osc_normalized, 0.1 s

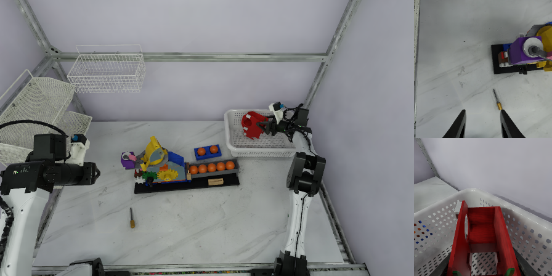R 646 -329 115, 57 78 -26, 77 -61 -15, 56. L 264 315 266, 53 -6 -85, -1 -100 6, 38. Camera -120 -41 891, 65 -2 -76, -2 -100 1

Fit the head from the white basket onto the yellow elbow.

[-0.005, 0.006, -0.011, 0.019, 0.036, -0.012, 0.67, 0.051, -0.042, 0.029, -0.065, -0.030, -0.012, 0.03]
